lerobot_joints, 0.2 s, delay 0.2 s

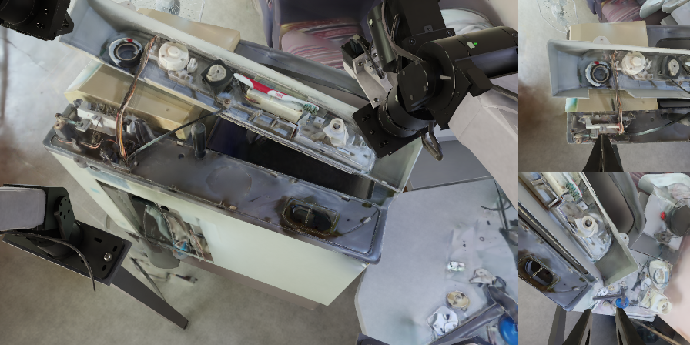R joints 37 86 83 -66 14 -17, 288 -135 217, 40 3 -92, 72 -63 30, 24. L joints 17 65 74 -68 10 15, 259 363 260, 52 0 -85, 0 -100 0, 0. Camera -76 -77 705, 42 16 -89, 36 -93 0
{"right_j1.pos": 37.0, "right_j2.pos": 86.1, "right_j3.pos": 82.9, "right_j4.pos": -66.1, "right_j5.pos": 13.5, "right_j6.pos": -16.6, "right_grip.pos": 26, "left_j1.pos": 16.9, "left_j2.pos": 64.6, "left_j3.pos": 73.7, "left_j4.pos": -68.1, "left_j5.pos": 9.7, "left_j6.pos": 14.6, "left_grip.pos": 0}

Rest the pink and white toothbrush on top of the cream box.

{"right_j1.pos": 34.8, "right_j2.pos": 80.7, "right_j3.pos": 82.2, "right_j4.pos": -69.0, "right_j5.pos": 11.4, "right_j6.pos": -12.9, "right_grip.pos": 27, "left_j1.pos": 16.9, "left_j2.pos": 64.6, "left_j3.pos": 73.7, "left_j4.pos": -68.1, "left_j5.pos": 9.7, "left_j6.pos": 14.6, "left_grip.pos": 0}
